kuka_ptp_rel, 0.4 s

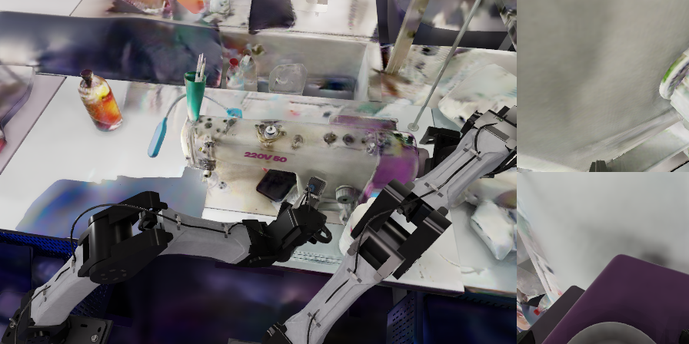R joints -42 133 133 -76 -31 51, 429 -501 156, 50 24 -83, -86 5 -51, 92. L joints -65 136 90 15 -37 -19, 344 -276 65, 83 -38 -40, -41 -91 0, 0. Camera -101 -206 809, 57 8 -82, 14 -99 0

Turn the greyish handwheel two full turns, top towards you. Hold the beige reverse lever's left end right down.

R: PTP_REL {A1 0.30, A2 2.37, A3 4.35, A4 -3.71, A5 1.36, A6 0.03}
R: GRIP(91.9)
